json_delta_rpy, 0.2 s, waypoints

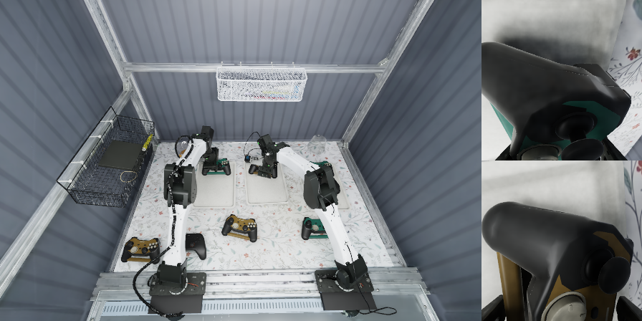R 524 -55 33, 35 11 -93, 92 -22 32, 90. L 534 201 59, 25 -19 -95, 97 -1 26, 64. Camera -118 78 867, 64 -1 -77, -2 -100 0

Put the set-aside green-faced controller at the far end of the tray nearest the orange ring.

{"right": {"position": {"x": 0.9, "y": 0.5, "z": 1.0}, "rotation": {"roll": 0.2, "pitch": -0.1, "yaw": -0.1}, "grip": 0.96}, "left": {"position": {"x": 2.7, "y": 1.2, "z": -7.8}, "rotation": {"roll": 0.1, "pitch": 0.6, "yaw": -0.3}, "grip": 0.82}}
